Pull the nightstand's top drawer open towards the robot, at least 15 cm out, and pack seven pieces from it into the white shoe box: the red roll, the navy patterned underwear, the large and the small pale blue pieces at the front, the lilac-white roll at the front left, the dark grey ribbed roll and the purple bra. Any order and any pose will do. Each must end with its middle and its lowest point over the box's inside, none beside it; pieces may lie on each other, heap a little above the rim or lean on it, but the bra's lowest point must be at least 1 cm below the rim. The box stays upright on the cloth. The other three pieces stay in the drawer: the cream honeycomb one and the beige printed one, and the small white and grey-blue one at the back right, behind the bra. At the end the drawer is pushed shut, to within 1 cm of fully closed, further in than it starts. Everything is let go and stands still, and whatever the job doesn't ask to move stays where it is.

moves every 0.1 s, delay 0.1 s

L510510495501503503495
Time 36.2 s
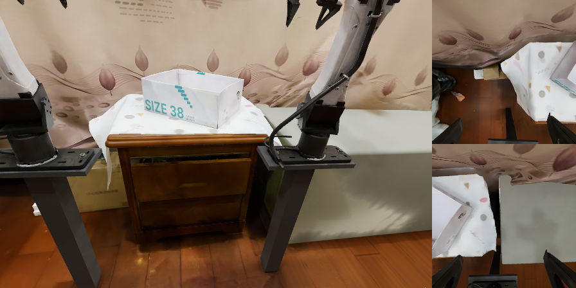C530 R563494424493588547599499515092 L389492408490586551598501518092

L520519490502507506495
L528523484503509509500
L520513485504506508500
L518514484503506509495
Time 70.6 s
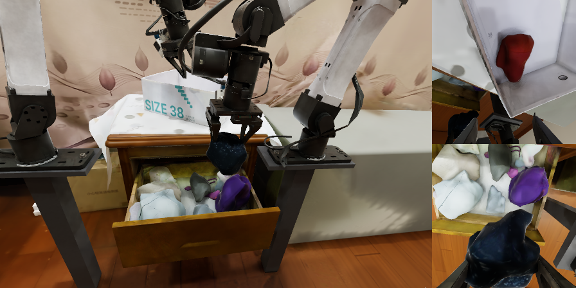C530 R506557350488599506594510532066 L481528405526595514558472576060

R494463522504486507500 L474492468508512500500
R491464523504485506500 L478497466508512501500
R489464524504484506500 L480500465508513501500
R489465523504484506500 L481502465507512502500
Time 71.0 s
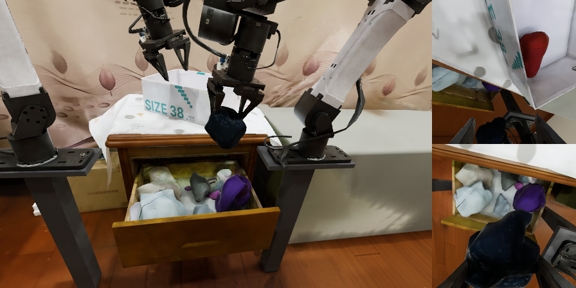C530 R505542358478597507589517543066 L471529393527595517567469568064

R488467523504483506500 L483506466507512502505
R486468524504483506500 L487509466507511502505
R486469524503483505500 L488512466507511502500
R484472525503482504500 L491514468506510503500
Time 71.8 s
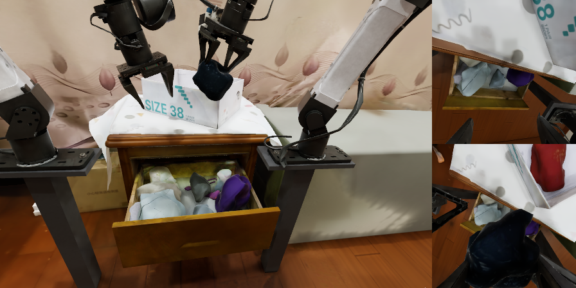C530 R496521376464593510574522563066 L465541370523595519583471547069

R476485529503481503500 L505523476505506504500
R475489530503482503500 L508527477504506505506
R475491531503482503500 L511529479503506506506
R474493532503482503500 L512529481503506506500
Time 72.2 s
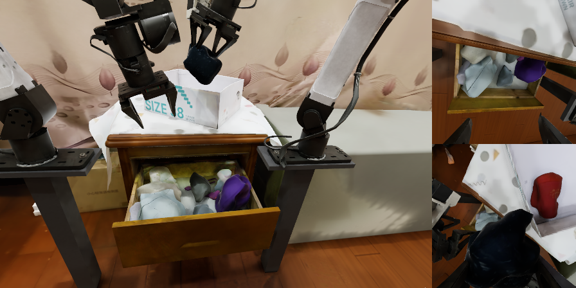C530 R488514388459591509562521575066 L469551360520596521589474536075

R473495533503482503500 L514529483502506506500
R472498534503482503500 L517528484502506506500
R473499533503482503500 L518528484502507507500
R473502534503482503500 L522526486502507507500
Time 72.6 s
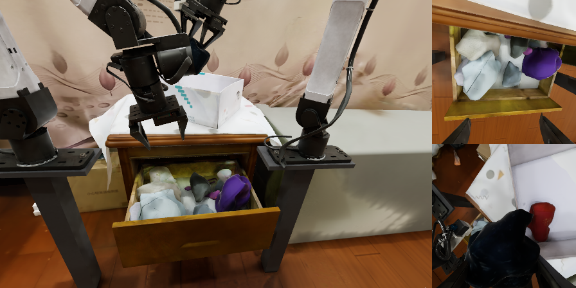C530 R480511400455589507551519584066 L474563353512597521594482528075

R472504534503482504500 L528523488502508505500
R473506534503483503500 L534519490501508504500
R472508534503483503500 L535519490501508504500
R473509535503483503500 L537519491500510505500
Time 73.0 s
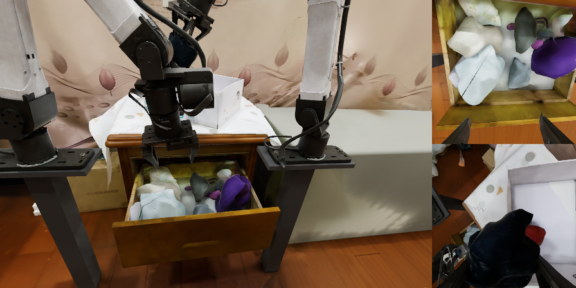C530 R473511410452588505539516590066 L481573349505598520597490522075

R475510533503484503500 L535518491500510504500
R482510524502487502500 L527510494500508502500
R485510519501488502500 L523507494499508502500
R486509518501489502500 L524505495499507502500
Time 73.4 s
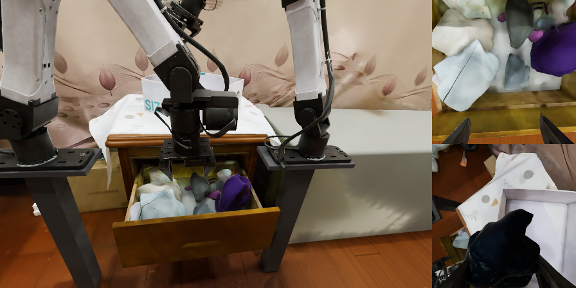C530 R466512419450587503528512595066 L489581347500598520599497516075

R486510519500490502500 L523506494499507502500
R488513517500492501500 L517506494498507503500
R490513514499493502500 L513504494498506503500
R492511512499494502500 L513502494498506502500
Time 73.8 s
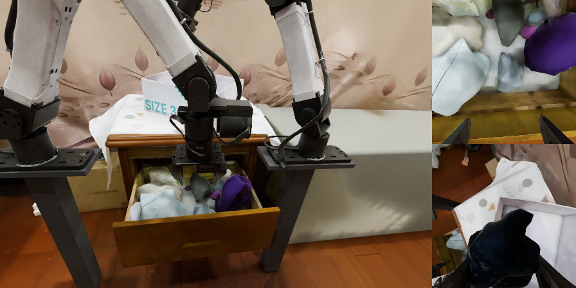C530 R462513424449586502520510598066 L495585347498598521599500511075

R492510512499494502500 L512501494498505502500
R493510512498495501500 L511501493498505502500
R493512511498495501500 L511502493498505502500
R493513511498496501500 L510501493498505501500
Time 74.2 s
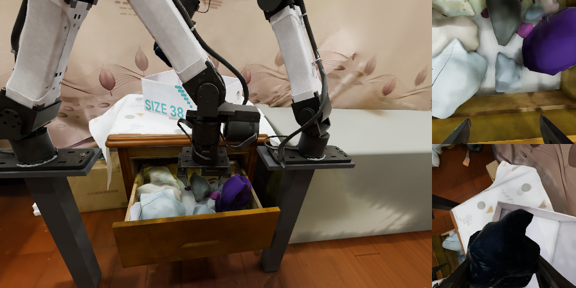C530 R461513427448585501516508598066 L498586347496598521600502509075

R495512509498496501500 L508499493498504501500
R497511506497497500500 L506497493498504500500
R498510505497498500500 L506497494498503500500
R498510505497498501500 L505497494498503500500
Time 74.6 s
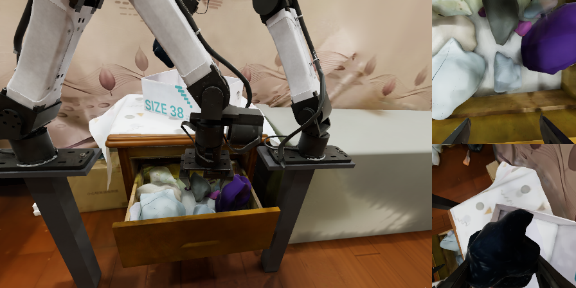C530 R460513428448586501514508599066 L498587346495598521600503508075

R498511505497498501500 L505497494498503500500
R498511505497498501500 L505497494498503500500
R498510504 L504498495498502500500
R498507502 L502499497
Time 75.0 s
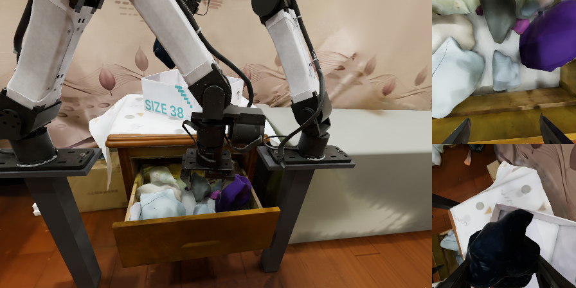C530 R460515429448585499513510599066 L500586345496598520600503506075

R498503500
hold
hold
R501502500
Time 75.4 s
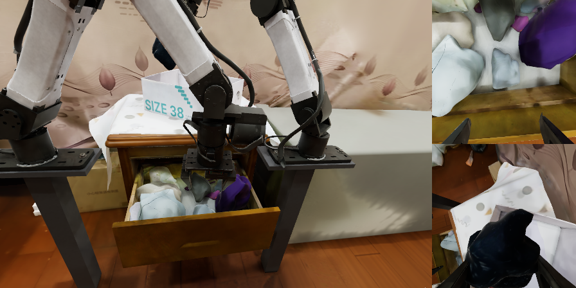C530 R459515429447585498512510599066 L500586345496598519600503505075

R501502501
R501502500
R501502500
R501502500
R501502500
R501502500
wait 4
R500513502500501498500 L499514502
R501526504500501496500 L497529505
R503534504500501495500 L494541507
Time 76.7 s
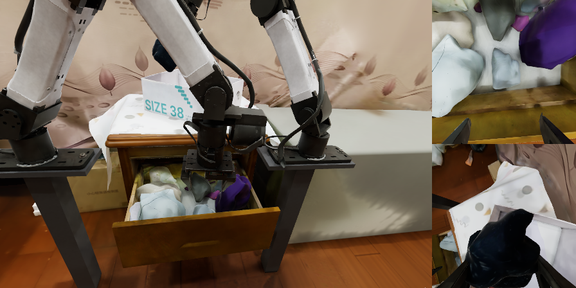C530 R459519429448585497513511599066 L500588345496598519600503505075

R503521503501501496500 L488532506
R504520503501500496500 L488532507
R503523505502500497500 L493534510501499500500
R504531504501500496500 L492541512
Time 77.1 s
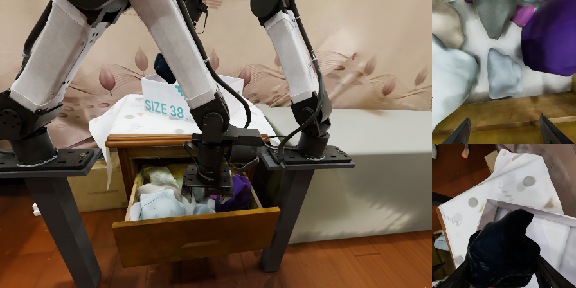C530 R459529430451587496513512598066 L501599345497598519600502504075

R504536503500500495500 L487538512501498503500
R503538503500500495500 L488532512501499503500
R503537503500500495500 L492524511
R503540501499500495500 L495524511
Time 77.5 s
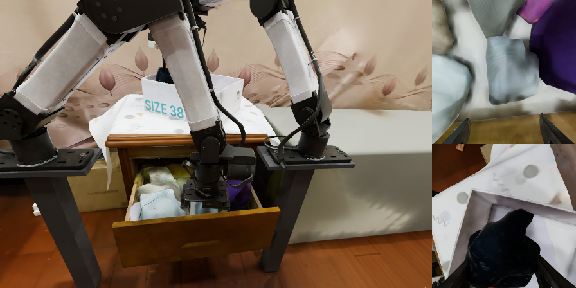C530 R459541431454589496514512598066 L499611347496598519600503505075

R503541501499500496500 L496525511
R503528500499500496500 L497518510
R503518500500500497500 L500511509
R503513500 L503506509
